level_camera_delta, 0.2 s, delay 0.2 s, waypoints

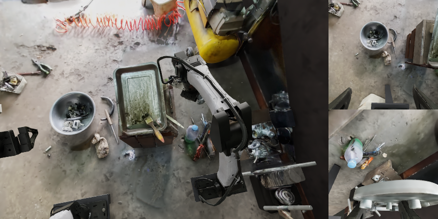R 141 743 320, 30 95 4, 44 -18 88, 44. L -427 514 92, -9 88 47, 98 1 18, 92. Camera 1156, 0 95 32, 100 0 0

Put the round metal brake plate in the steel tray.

R423461506505441485456 L500500500500500500500
